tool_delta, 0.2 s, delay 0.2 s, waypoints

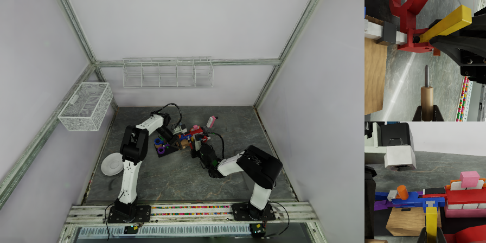R 73 775 474, -41 30 86, 91 6 41, 9. L -7 784 446, 67 65 -36, 34 -70 -63, 12. Camera 871, 1 77 64, 100 -1 0

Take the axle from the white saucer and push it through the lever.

R501501501501501500491 L500500500501500501489
